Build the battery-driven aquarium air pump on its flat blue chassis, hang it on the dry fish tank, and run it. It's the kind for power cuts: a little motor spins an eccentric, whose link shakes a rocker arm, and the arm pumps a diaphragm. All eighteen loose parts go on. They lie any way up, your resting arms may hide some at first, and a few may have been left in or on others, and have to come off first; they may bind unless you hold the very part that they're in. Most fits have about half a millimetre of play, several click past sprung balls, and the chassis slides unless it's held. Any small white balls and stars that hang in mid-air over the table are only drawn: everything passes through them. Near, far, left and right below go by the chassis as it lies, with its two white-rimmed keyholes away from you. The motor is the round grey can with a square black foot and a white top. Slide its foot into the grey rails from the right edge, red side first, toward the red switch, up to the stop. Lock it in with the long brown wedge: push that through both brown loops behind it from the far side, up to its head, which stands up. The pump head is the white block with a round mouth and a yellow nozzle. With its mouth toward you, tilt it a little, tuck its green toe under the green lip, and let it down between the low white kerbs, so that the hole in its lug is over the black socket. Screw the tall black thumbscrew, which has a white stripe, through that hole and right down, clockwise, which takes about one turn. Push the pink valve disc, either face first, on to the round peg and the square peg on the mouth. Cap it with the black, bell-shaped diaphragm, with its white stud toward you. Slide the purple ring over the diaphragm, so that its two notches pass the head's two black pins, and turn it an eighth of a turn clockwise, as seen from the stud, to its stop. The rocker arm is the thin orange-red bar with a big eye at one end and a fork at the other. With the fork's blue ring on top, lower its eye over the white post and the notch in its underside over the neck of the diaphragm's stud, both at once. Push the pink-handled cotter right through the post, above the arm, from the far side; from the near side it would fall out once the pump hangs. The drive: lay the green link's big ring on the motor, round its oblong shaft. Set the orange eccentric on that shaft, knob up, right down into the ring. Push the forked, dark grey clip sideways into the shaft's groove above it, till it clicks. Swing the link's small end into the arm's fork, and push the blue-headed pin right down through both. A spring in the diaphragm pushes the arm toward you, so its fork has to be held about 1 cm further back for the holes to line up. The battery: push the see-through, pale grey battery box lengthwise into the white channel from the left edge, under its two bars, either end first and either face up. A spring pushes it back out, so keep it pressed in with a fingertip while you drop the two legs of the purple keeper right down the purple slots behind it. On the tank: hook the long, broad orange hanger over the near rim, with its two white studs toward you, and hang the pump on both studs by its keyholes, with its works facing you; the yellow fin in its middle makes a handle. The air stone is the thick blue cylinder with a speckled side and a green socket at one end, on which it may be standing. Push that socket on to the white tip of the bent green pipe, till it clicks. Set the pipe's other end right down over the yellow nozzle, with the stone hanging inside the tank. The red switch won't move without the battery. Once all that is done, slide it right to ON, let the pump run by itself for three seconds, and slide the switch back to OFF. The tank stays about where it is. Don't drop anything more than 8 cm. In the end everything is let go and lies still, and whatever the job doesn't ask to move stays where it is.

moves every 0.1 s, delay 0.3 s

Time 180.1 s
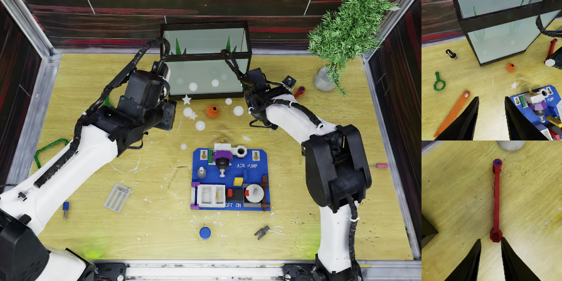C566 R553703368534584542576502435033 L474665354518573566597498476041

R508498503502502497500 L454525558496481500500
R504500501 L454532556496482500500
R502501500 L456542551495484501500
L458549547494485501500
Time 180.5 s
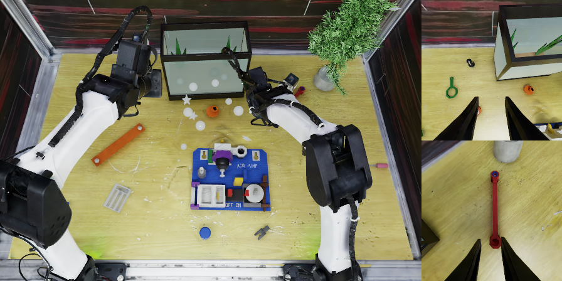C566 R556701370539580545574502433033 L461666375504573569600497498041

R499502499 L466554538493488501500
R499502499 L473555531493491501500
R499502499 L482547520493494501500
L489540514494497501500
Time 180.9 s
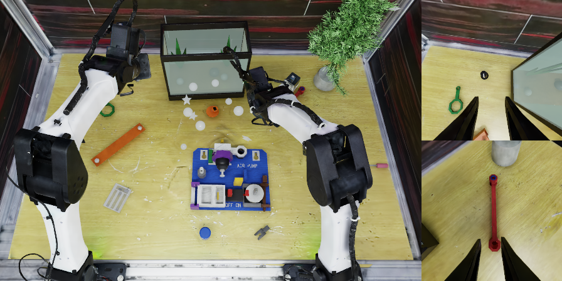C566 R557701371540579546574502432033 L448677392492575566599497515041

L493526507496498501500
L493516503497499501500
L493511502
L493510502
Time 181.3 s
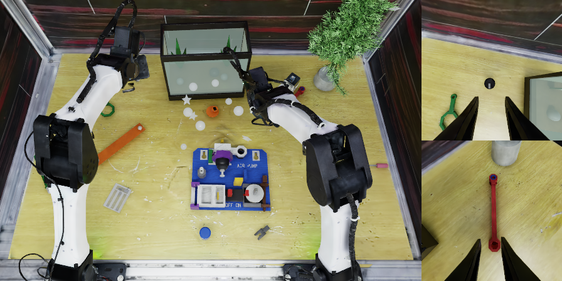C566 R557701371540580545574501432033 L444689399488578561598499521041

L493511502
L493513501
L494513500
L495510499
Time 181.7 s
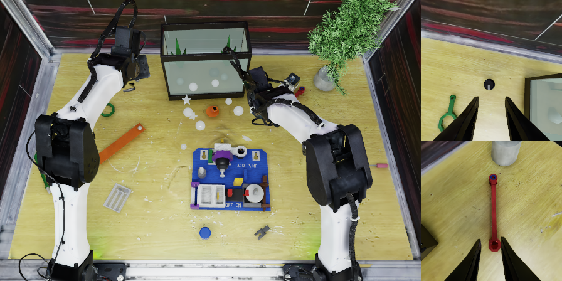C566 R557701371540580545574501432033 L444690400488578561598499521041

L498504499
hold
hold
hold
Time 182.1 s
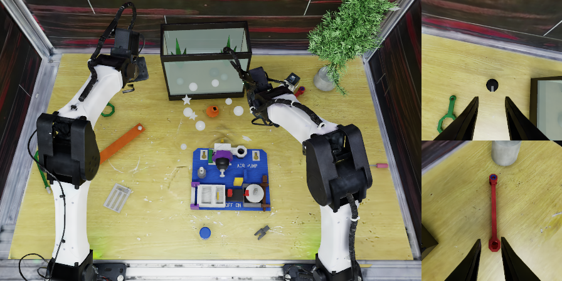C566 R557701371540580545574501432033 L442693400487580559598500522041

R506506502500501499500 L500506505501499500500
R511511505 L500511509
R512512506 L500513510
R512511508 L499513511
R508507510 L498509511
R505505510503499500500 L498504512
R504505509503499500500 L499502511503499499500
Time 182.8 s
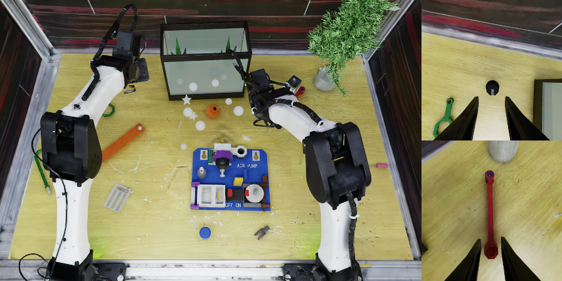C566 R559704370541580543573500432033 L442696401486580558597501522041

R504505509 L499502510
R504505509 L499503510
R504505510 L499505510
R503503509 L499505509
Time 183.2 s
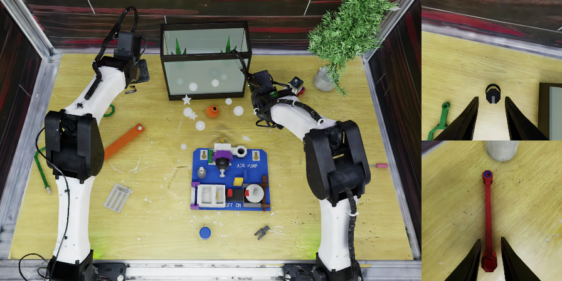C566 R561707372541580543573500431033 L441699402486580558597501523041

R502501508 L499503507
R501498507 L500501505
R500496507 L500499505
R500496506 L500498505
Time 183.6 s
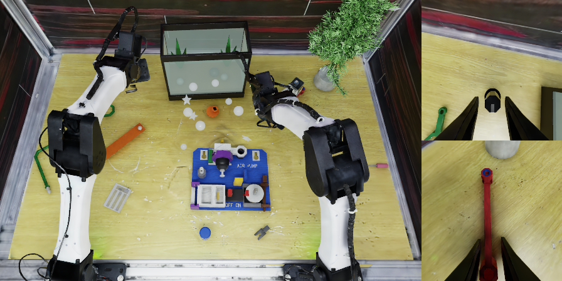C566 R563710373542580543573500431033 L441701404485580558597501523041

R500496506 L500499504
R500496506 L501500503
R500496505
R500497504
